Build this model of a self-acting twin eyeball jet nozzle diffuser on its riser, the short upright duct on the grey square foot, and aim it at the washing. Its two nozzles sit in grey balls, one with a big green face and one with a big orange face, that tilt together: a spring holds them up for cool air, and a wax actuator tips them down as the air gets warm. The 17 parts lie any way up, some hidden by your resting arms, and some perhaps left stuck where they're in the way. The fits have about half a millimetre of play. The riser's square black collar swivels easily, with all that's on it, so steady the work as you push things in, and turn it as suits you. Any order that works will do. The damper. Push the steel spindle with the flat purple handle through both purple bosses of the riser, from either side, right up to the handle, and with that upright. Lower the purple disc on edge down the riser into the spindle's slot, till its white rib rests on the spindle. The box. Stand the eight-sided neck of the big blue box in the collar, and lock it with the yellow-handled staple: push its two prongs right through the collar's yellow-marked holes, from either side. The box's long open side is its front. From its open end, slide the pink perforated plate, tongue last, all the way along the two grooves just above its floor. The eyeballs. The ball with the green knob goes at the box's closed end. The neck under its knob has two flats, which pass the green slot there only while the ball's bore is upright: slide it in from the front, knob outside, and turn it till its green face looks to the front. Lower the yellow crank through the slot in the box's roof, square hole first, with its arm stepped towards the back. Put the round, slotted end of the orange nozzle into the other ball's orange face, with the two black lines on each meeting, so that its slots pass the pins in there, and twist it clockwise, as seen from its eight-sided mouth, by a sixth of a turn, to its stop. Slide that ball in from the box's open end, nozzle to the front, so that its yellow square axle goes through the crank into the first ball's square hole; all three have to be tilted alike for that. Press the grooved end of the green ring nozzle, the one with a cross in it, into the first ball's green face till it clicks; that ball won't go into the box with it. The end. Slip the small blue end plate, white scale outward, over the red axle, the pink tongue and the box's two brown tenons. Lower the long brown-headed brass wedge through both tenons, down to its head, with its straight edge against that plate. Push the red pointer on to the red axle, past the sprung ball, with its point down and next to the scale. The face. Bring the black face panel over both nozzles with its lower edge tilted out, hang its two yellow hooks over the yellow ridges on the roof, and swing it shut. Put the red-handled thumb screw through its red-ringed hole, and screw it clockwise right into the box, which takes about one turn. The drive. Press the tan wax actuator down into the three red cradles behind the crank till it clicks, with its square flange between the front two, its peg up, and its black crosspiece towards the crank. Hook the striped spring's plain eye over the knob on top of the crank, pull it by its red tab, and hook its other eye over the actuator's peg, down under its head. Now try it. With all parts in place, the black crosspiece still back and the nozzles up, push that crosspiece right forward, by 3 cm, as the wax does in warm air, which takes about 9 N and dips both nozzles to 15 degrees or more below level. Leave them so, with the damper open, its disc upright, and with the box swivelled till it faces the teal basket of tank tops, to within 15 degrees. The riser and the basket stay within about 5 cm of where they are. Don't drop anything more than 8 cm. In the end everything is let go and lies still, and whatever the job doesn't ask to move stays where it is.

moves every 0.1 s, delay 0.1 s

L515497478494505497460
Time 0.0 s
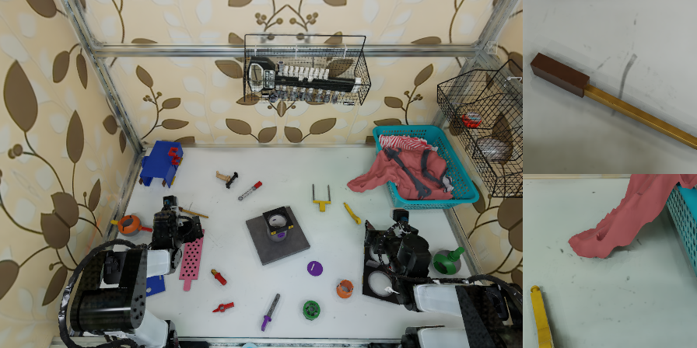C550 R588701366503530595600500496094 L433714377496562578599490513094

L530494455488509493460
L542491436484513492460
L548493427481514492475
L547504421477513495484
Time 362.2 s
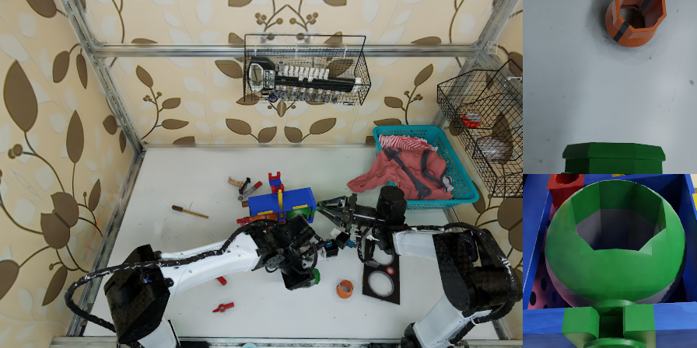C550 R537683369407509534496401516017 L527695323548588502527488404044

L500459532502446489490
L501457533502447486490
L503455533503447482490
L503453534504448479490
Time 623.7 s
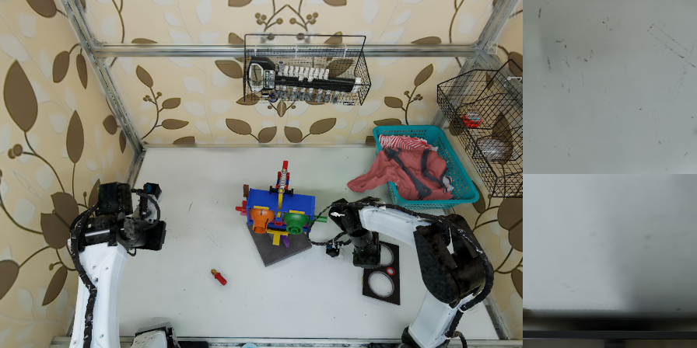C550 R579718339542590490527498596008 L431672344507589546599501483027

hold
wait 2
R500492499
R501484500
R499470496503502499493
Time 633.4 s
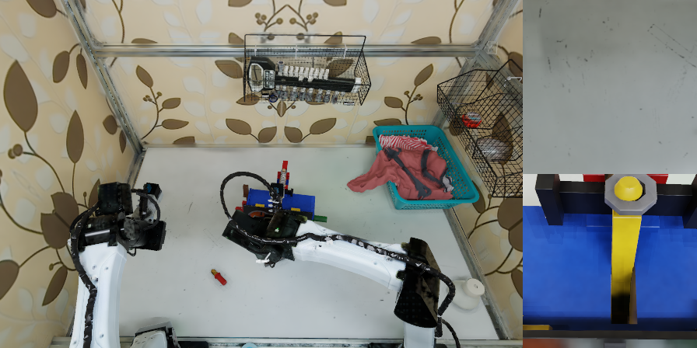C550 R507676355514562577599499483008 L431672344507589546599501484027

R503504499512501499492
R504503500512500498492
R503503500508500499492
R502502499504499499492
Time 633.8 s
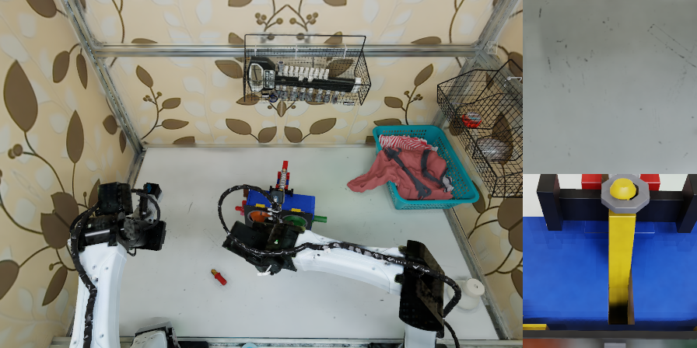C550 R507676355516552584598499482008 L431672344507589546599501484027

R501502498
R501502498
R501502498
R501502498
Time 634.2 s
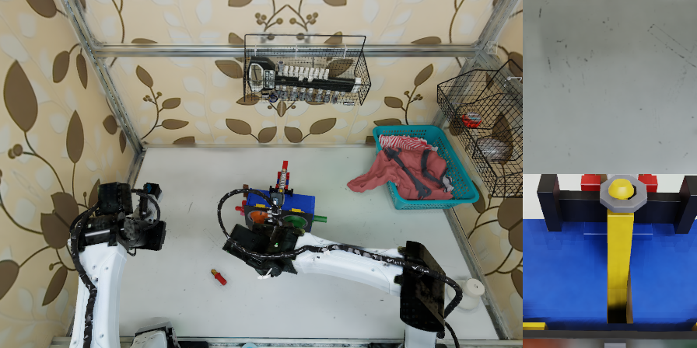C550 R507676355516550585598499482008 L431672344507589546599501484027

R501502498
R501502498
R502501499499499501492
R503500500
R503500500
R503500500
R503501500
R503500500
R503500500
R502500500
hold
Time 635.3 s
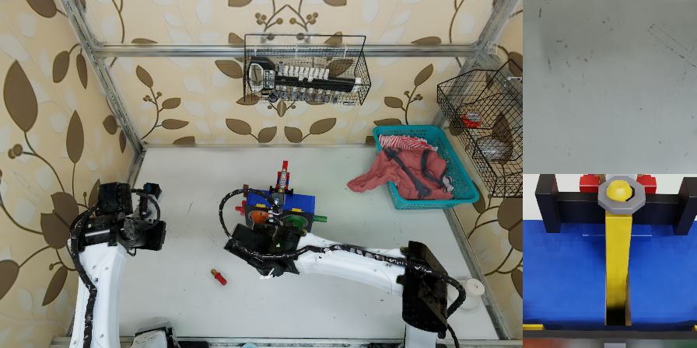C550 R508676355515550585599499483008 L431672344507589546599501484027

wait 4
R502501499499501500492
R502501499
R502501499
R502501499
R502501499
R502501499
hold
R501500500500501500514
R500500500500500500512
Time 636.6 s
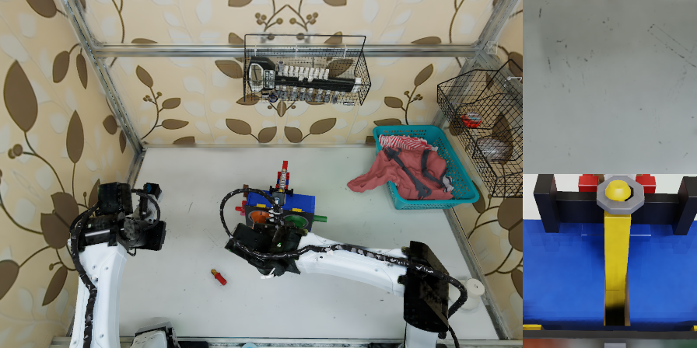C550 R508676355515551585599499483009 L431672344507589546599501484027

R500500500500500500510
R496499499
R495498498
R496498499
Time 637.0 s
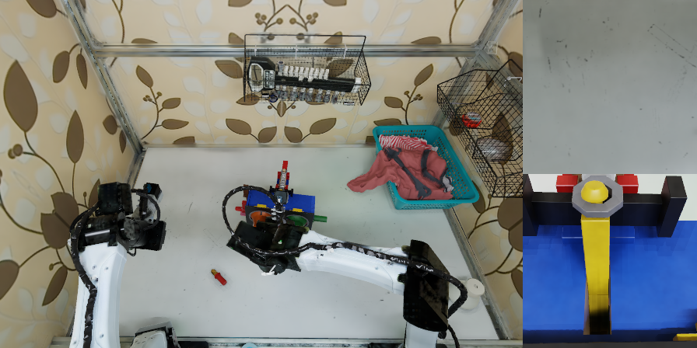C550 R510677356517552584598498481020 L431672344507589546599501484027

R496498499
R496498499
R496498499
R497498500
R498499500
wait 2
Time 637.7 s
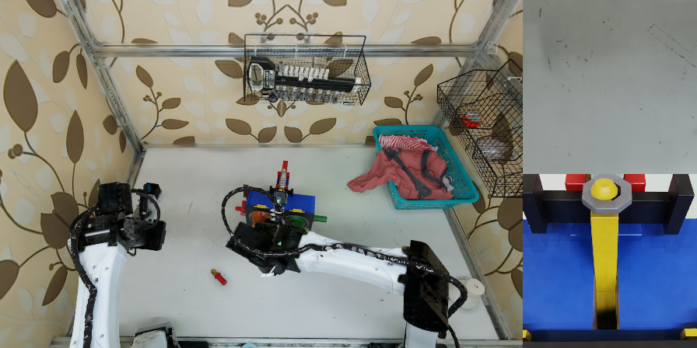C550 R509677355516552584598499482020 L431672344507589546599501484027

R498493491
R497487482
R496484476
R500486475
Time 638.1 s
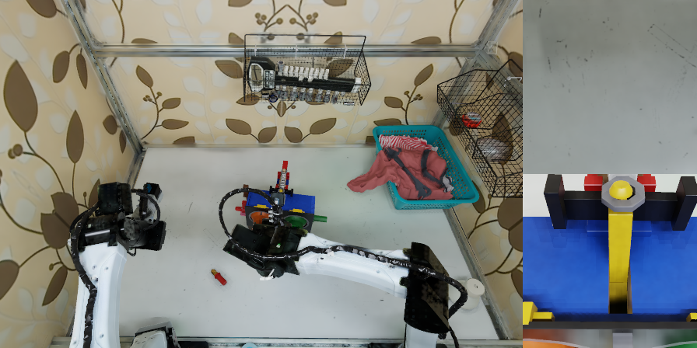C550 R506674352513552584599501484020 L431672344507589546599501484027

R506493482501502497500
R508499488501503496500
R509503495500503495500
R508502499500503496500
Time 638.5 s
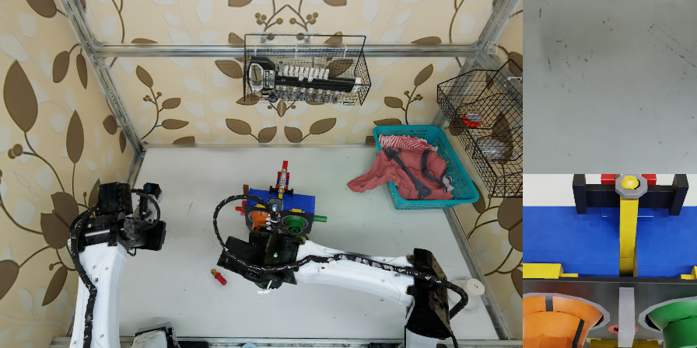C550 R505670346512552585599502485020 L431672344507589546599501484027

R506502501501502497500
R505504501501502497500
R505505501501502497500
R505505501501502497500
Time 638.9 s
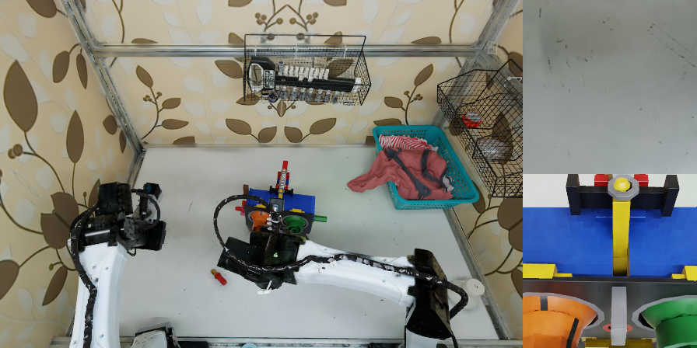C550 R505669346513551585599502484020 L431672344507589546599501484027

R504505501500502497500
R503506501500501497500
R502505501
R501502500
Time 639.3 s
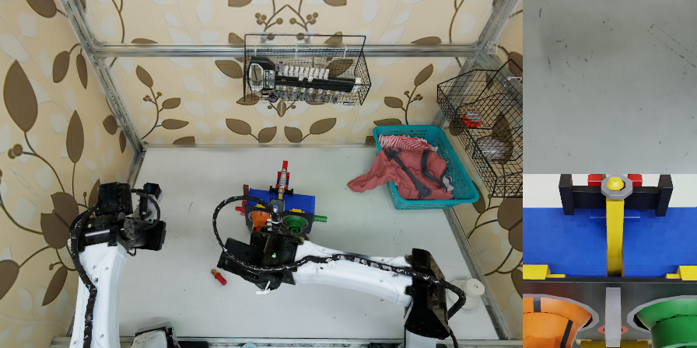C550 R506670346515551585599500483020 L431672344507589546599501484027

R501501500
R501502500
hold
hold
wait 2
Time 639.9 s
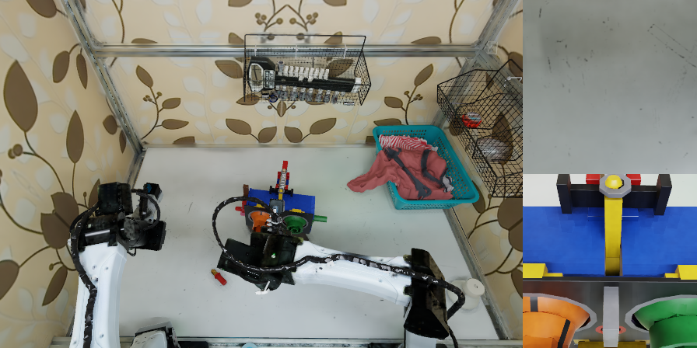C550 R506670346515550585598499483020 L431672344507589546599501484027

hold
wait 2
R485500486494488500517
R470501471488476500517
R457507458486464500509
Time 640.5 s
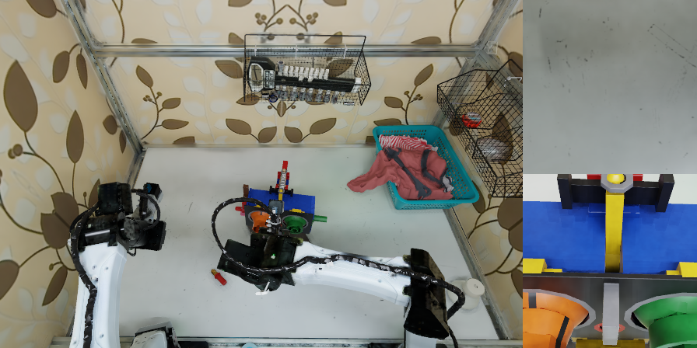C550 R505672345514552584599496486031 L431672344507589546599501484027

R450506451485457503500
R451521455488458505500
R450536461490459507500
R450551464493461508500
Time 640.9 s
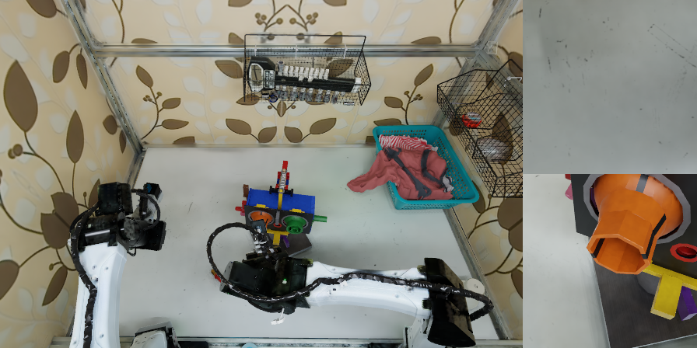C550 R496681332488563577597492521036 L431672344507589546599501484027

R447553465496462510500
R445541468499464514500
R444531471500467517500
R449518477501473516500
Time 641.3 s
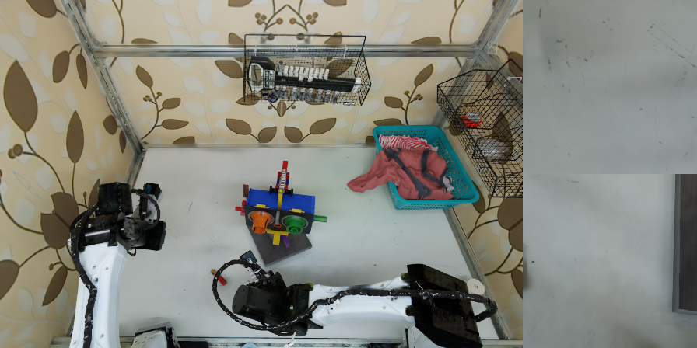C550 R490703323468568566586492551036 L431672344507589546599501484027

R457509481501478514500
R464494486500484513500
R471487489500489512500
R477486491499492509500
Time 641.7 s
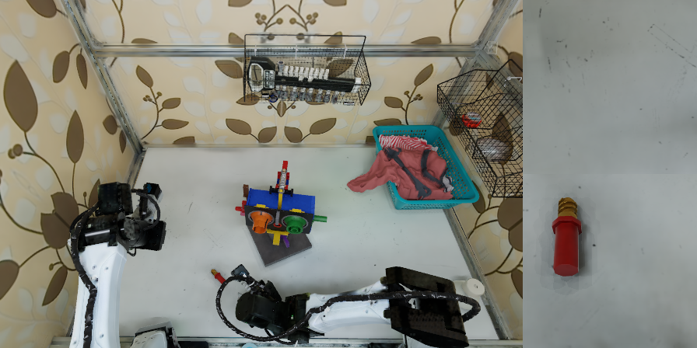C550 R484711320454565560577496564036 L431672344507589546599501484027

R482489492499493507500
R484491492499494506500
R485491492499494506500
R487493493499495505500
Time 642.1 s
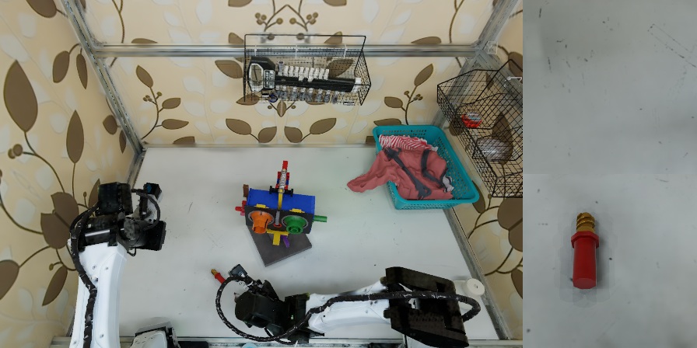C550 R481709319450563559575498566036 L431672344507589546599501484027

R491495495499496503500
R495496497
R497497499
R499497500
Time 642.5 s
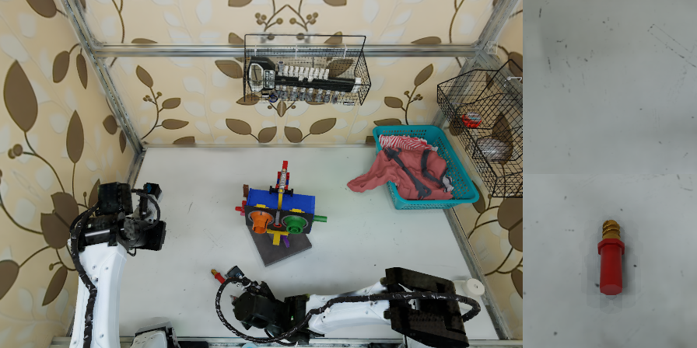C550 R479709318446563556573501569036 L431672344507589546599501484027

R499497501
R499497501
R499497501
R499497501
R500498501
hold
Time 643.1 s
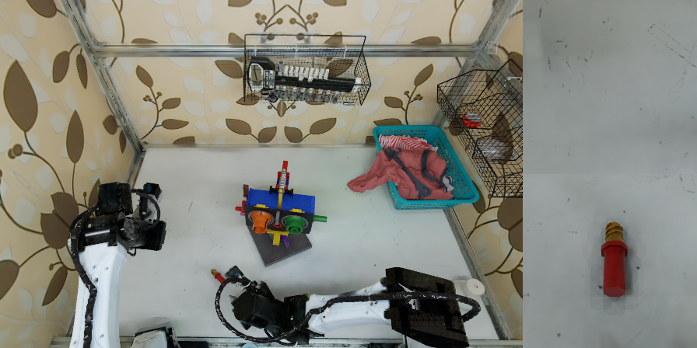C550 R478708318445562556572502569036 L431672344507589546599501484027

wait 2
R493509509502501501500
R485517518503501501500
R478526525504501501500
R476529529505501501500
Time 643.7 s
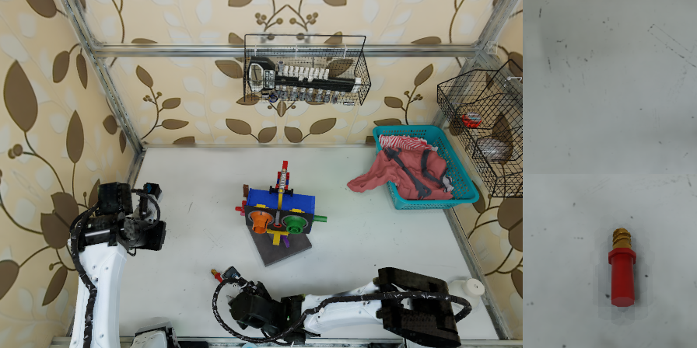C550 R475711319445561556572501569036 L431672344507589546599501484027

R478523527504501502500
R479515523503500503500
R482509517502500504500
R485508514502499503500
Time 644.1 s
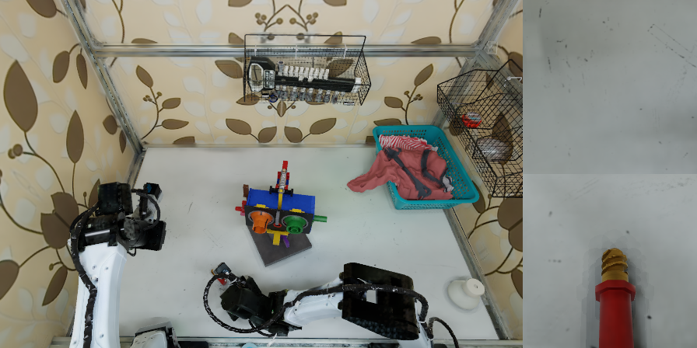C550 R469719327446559559573498568036 L431672344507589546599501484027

R491509510
R494509508
R497507506
R498505505
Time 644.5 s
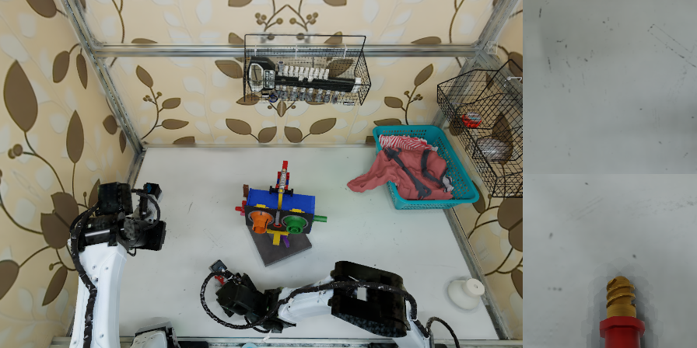C550 R466720329444558560572498569036 L431672344507589546599501484027

R499505503
R500506503
R501506503
R501504502
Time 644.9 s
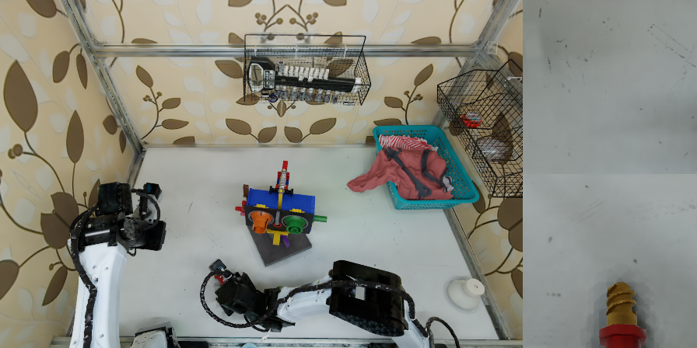C550 R466721330444558560572499569036 L431672344507589546599501484027

R500501500
hold
R500501499500500500464
R501501500499500500464
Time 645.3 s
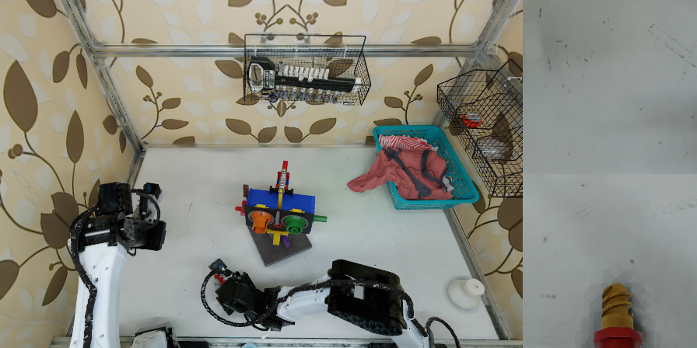C550 R466721330444558560572499569025 L431672344507589546599501484027

R501501500499500500485
R501501499500500499486
R501501499500501499486
hold
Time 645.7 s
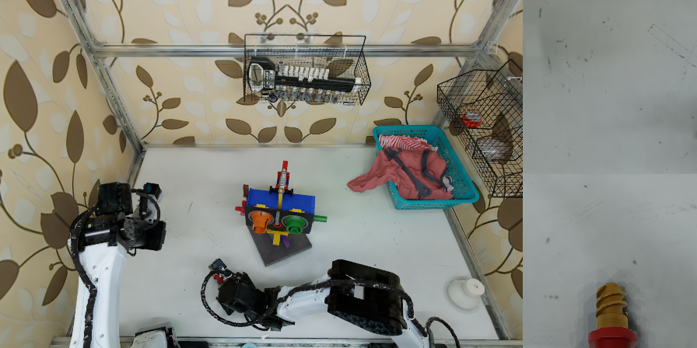C550 R466721330444558559572499569015 L431672344507589546599501484027

R502501501
R502501502
R502501501
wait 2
R502501501
R502501501
R501501501
hold
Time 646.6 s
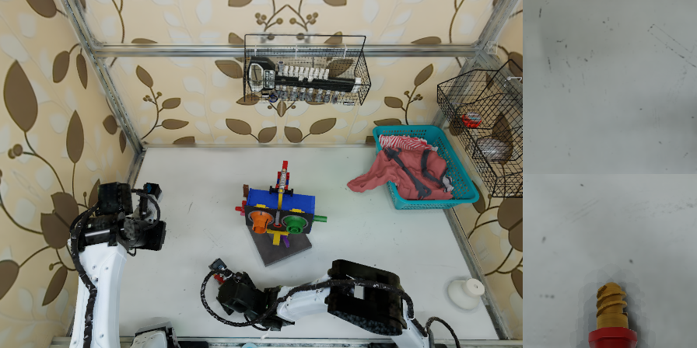C550 R466721330444558560573499569015 L431672344507589546599501484027

hold
R500492500
R500484499
R506469498500502504490
R511454496499505508490
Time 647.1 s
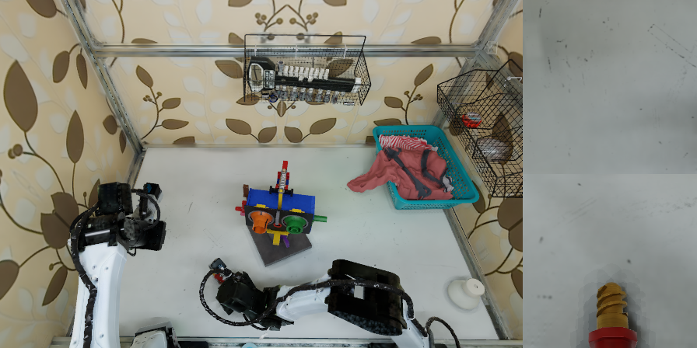C550 R466721331446559560573498568015 L431672344507589546599501484027

R526444492497513520490
R536440488496520530490
R544445485494524538490
R542447485493525543490
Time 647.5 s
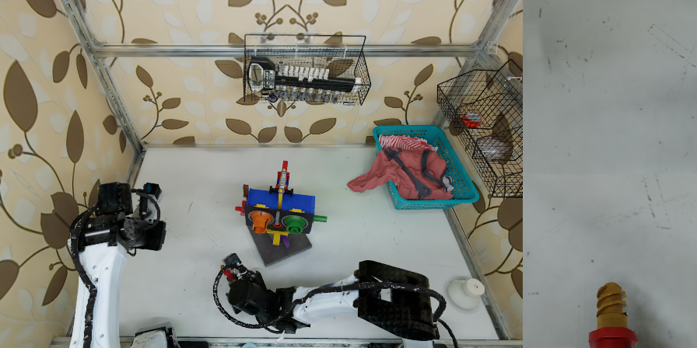C550 R476711328447554565581510558015 L431672344507589546599501484027

R539447490492525547490
R537445494491525550490
R532450501491524552490
R530457507490523553490
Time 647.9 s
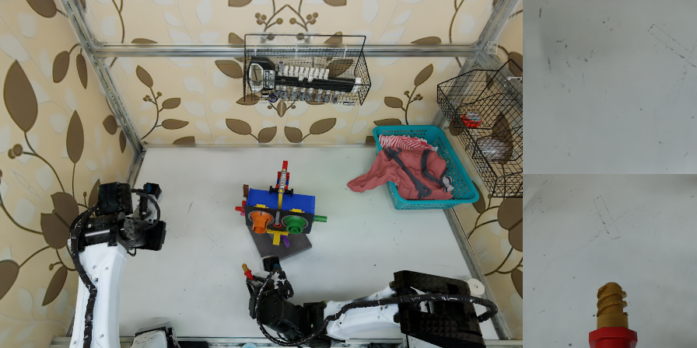C550 R489701324447540574583543536015 L431672344507589546599501484027

R525466513490521552490
R522471517490520552490
R519472522491519554490
R519477525491518554490
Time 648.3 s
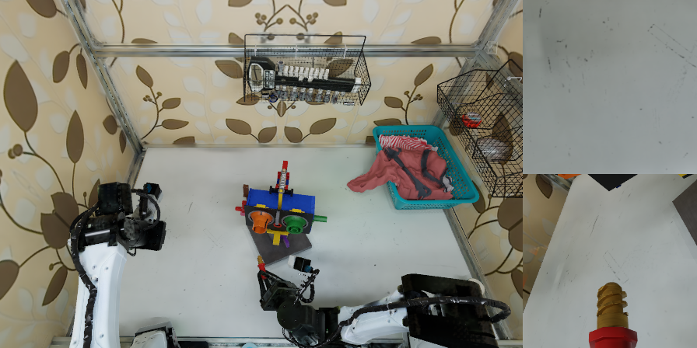C550 R497695327449525582561578514015 L431672344507589546599501484027

R520484529492516553490
R521484531493514553490
R517482532496510542490
R513480530499505531490
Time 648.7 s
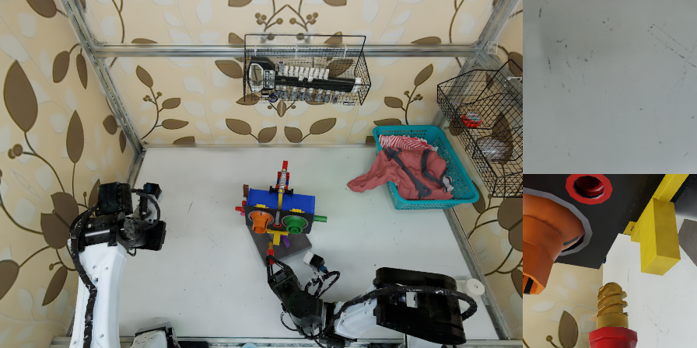C550 R502695337458512590523597497015 L431672344507589546599501484027

R507481521501501521490
R501485513501497514490
R496489504501495508490
R493490499502495506490
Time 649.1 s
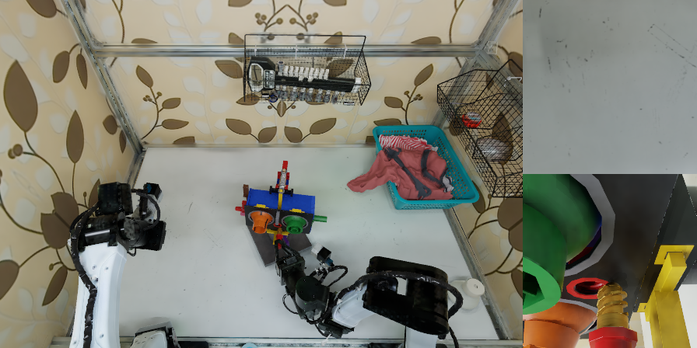C550 R507693346465506593503600495015 L431672344507589546599501484027

R493490497502495504490
R494490497502495504490
R494491497502495503490
R494491497502496503490
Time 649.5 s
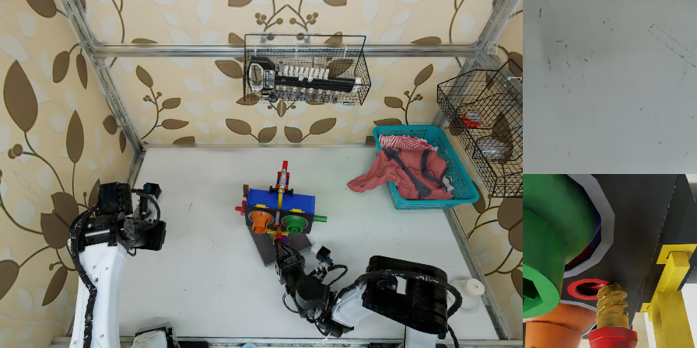C550 R507693346464506593502600494015 L431672344507589546599501484027

R496491497502497503490
R498493498502498502490
R499495499
R500497499
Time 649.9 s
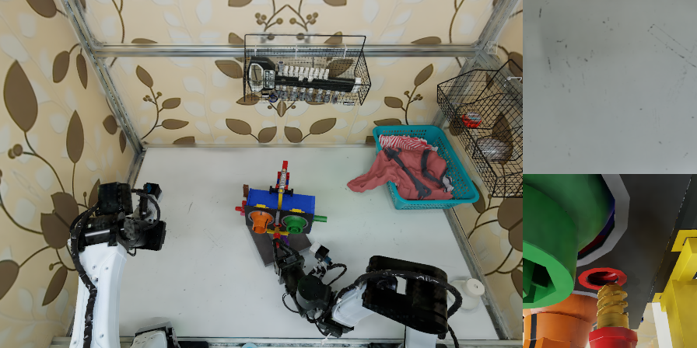C550 R505691346461503592498600496015 L431672344507589546599501484027

hold
hold
hold
hold
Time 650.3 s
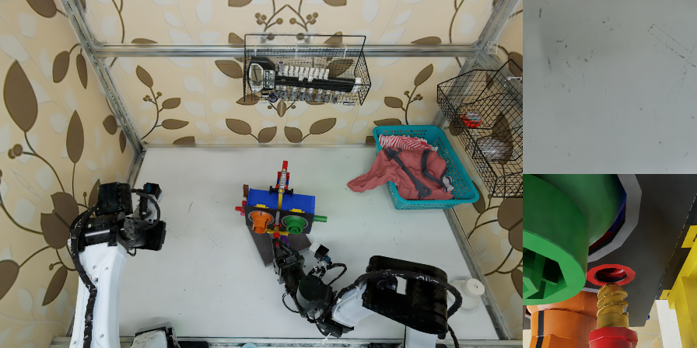C550 R505690346460503592498600496015 L431672344507589546599501484027

R501500500499499496490
R502500501499499494490
R502500501499499494490
R501502500499499495490
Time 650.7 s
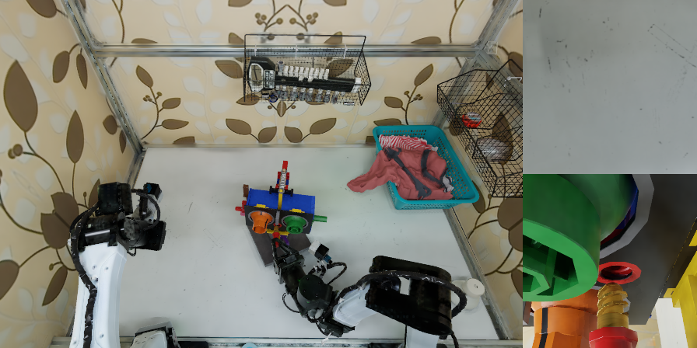C550 R505689346459503591500600497015 L431672344507589546599501484027

R501506500498500496490
R501506500498500497490
R501504500
R501502500
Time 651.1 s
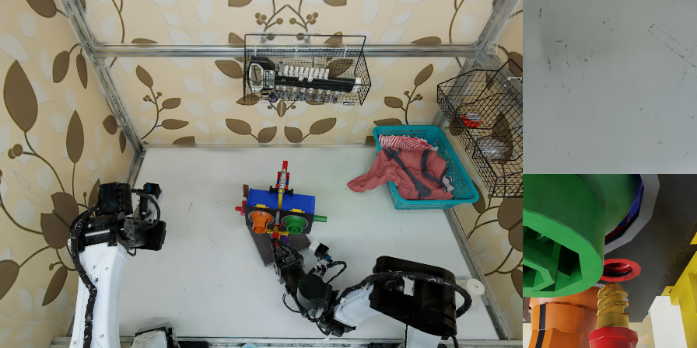C550 R505690345459505591503600496015 L431672344507589546599501484027

hold
hold
hold
hold
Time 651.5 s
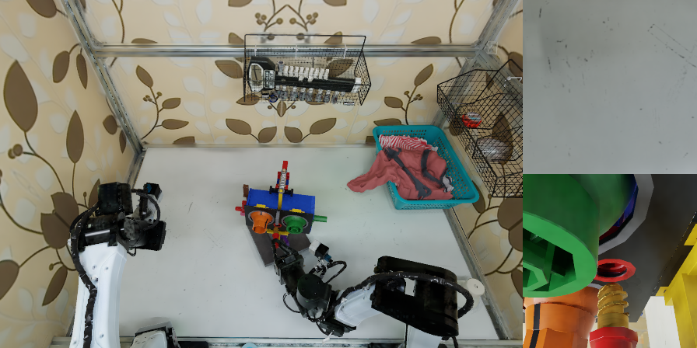C550 R505690345459506591505600495015 L431672344507589546599501484027

hold
hold
R502499502501501502490
R503500504502501503490
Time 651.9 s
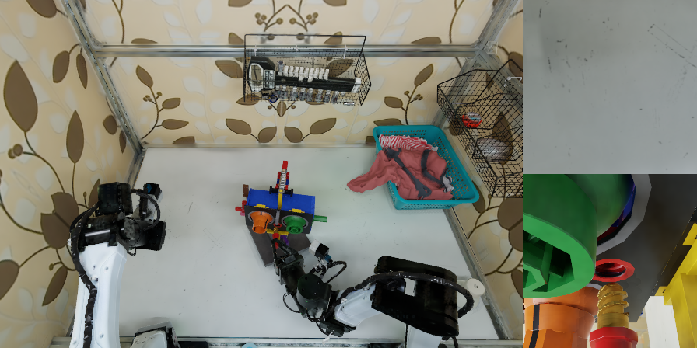C550 R505690345459506591504600495015 L431672344507589546599501484027

R503500505502501503490
R502501506502501503490
R500504505
R499506504
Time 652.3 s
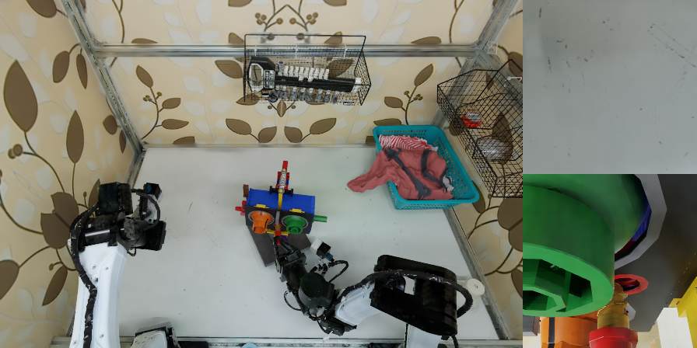C550 R506689347460503592500600497015 L431672344507589546599501484027

R498506505
R498506506
R499506507
R499505508
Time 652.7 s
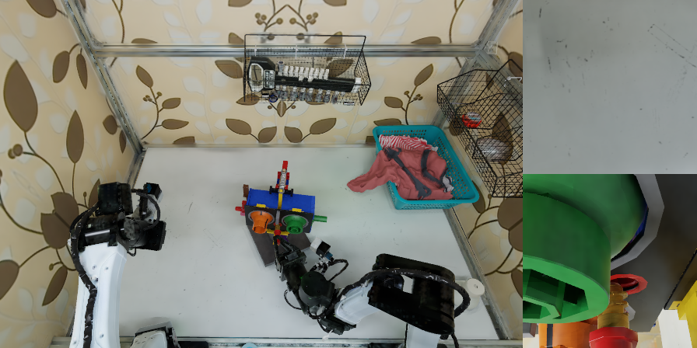C550 R506689347459503591500600497015 L431672344507589546599501484027

R499504507
R498503506
R499503505
R499503505
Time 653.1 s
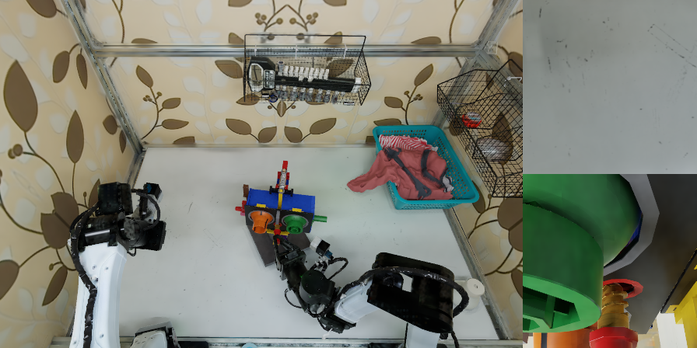C550 R506689348458503591500600497015 L431672344507589546599501484027

R499503505
R499503505
R499502504
R498500501
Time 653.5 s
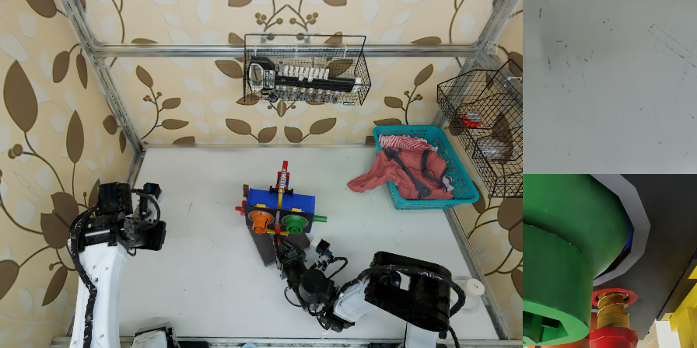C550 R506690349459503591500600497015 L431672344507589546599501484027

R499500504
R499500506
R500500508
R501500510
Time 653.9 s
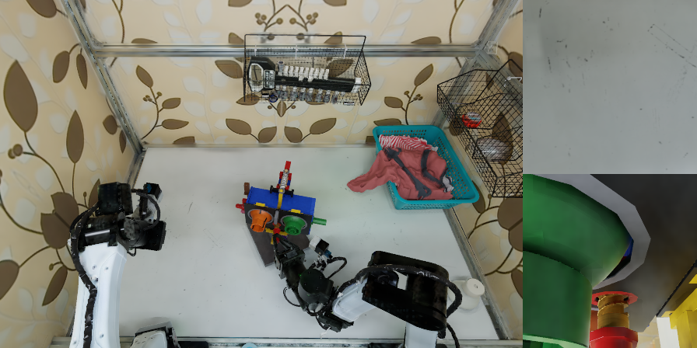C550 R506690349459503591500600497015 L431672344507589546599501484027

R502500510
R503500508
R504501507
R505501507
